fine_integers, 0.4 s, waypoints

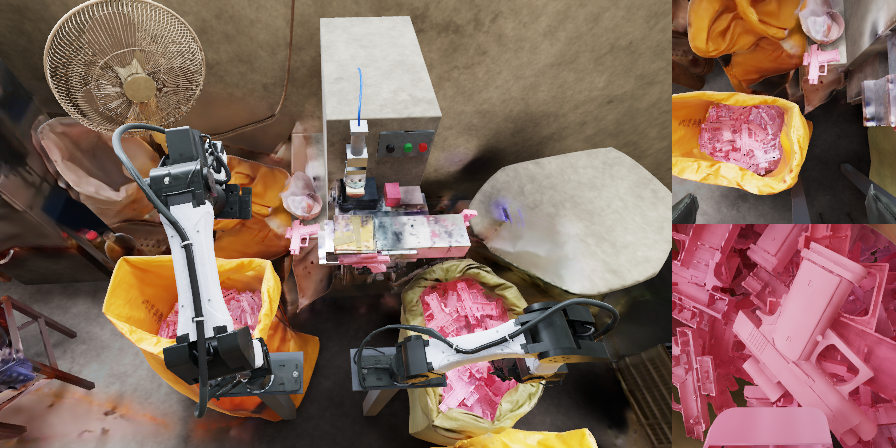R 72 -472 -203, 46 -4 -89, -80 -44 -40, 48. L 279 212 275, 49 1 -87, -2 -100 -3, 92. Camera -176 1 888, 55 -3 -84, -5 -100 1
7237,-47160,-20308,-24213,15189,-6216,4774,27906,21159,27472,-30214,458,-7890,9180

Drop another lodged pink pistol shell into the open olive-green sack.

7364,-46813,-20311,-24171,14984,-6260,6544,27910,21154,27485,-30214,463,-7900,9180
